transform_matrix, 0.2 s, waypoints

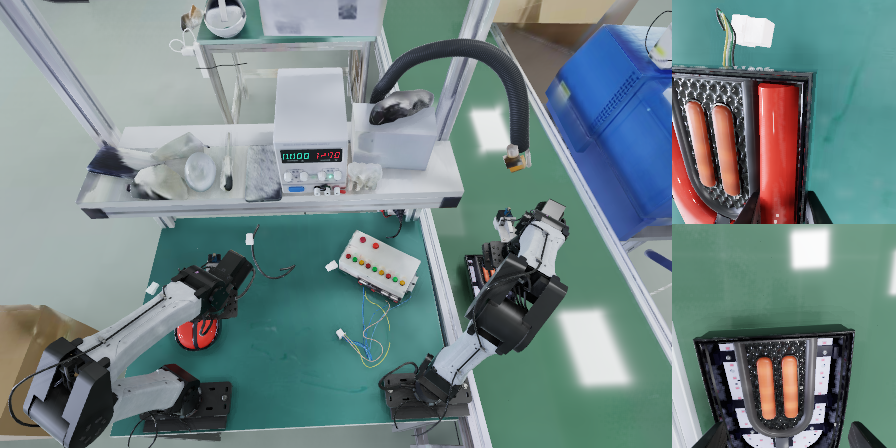R 280 -502 101, 19 -5 -98, -6 -100 4, 73. L 198 228 81, 23 28 -93, 10 -96 -26, 27. Camera -111 -50 945, 53 -3 -85, -5 -100 1
right matrix: 0.979 -0.061 0.192 0.280 -0.053 -0.997 -0.048 -0.502 0.195 0.037 -0.980 0.101; gripper: 0.073
left matrix: 0.969 0.103 0.226 0.198 0.037 -0.959 0.279 0.228 0.246 -0.262 -0.933 0.081; gripper: 0.027

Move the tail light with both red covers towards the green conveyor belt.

right matrix: 0.980 -0.061 0.189 0.279 -0.053 -0.998 -0.044 -0.500 0.191 0.033 -0.981 0.100; gripper: 0.074
left matrix: 0.967 0.175 0.185 0.190 0.112 -0.946 0.305 0.204 0.228 -0.274 -0.934 0.110; gripper: 0.000
